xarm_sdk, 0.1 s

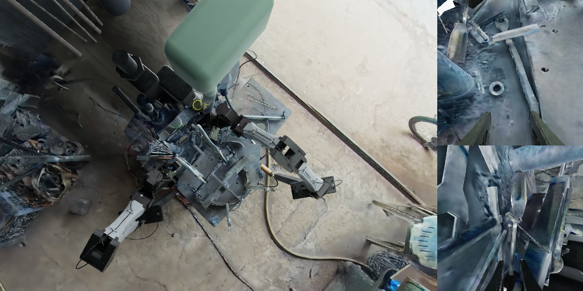R 389 69 848, 8 88 -47, 22 44 87, 19. L 201 202 848, 39 -64 -66, -82 -56 5, 45. Camera 212 0 2073, 5 0 -100, -16 -99 -1
right.set_servo_cartesian([389.3, 69.4, 847.9, 118.3, -9.2, 169.7])
right.set_gripper_position(179)
left.set_servo_cartesian([201.3, 202.1, 848.1, 175.3, -48.6, -52.1])
left.set_gripper_position(414)

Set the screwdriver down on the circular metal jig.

right.set_servo_cartesian([389.4, 69.7, 848.5, 118.3, -9.2, 169.7])
right.set_gripper_position(0)
left.set_servo_cartesian([201.0, 201.9, 848.1, 175.3, -48.5, -52.1])
left.set_gripper_position(419)
